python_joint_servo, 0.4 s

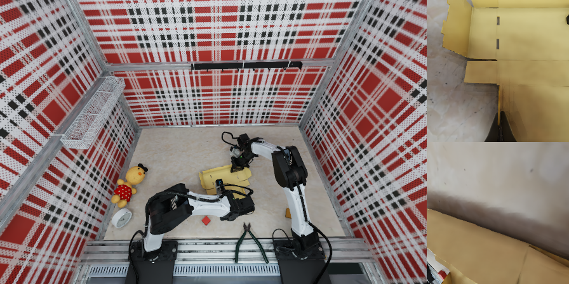R joints 22 133 98 -50 -31 7, 388 -58 16, -13 51 -85, 22 -82 -52, 0. L joints -72 112 68 -44 -40 -85, 209 17 43, 61 19 -77, 26 -97 -3, 2. Camera -123 35 884, 64 1 -77, 0 -100 -2
right.servo_j([0.379, 2.321, 1.702, -0.874, -0.545, 0.130])
right.gripper.move(0.000)
left.servo_j([-1.254, 1.952, 1.180, -0.772, -0.693, -1.488])
left.gripper.move(0.002)

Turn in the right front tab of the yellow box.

right.servo_j([0.387, 2.333, 1.691, -0.873, -0.508, 0.136])
left.servo_j([-1.167, 2.004, 1.410, -1.034, -0.524, -1.325])
left.gripper.move(0.000)
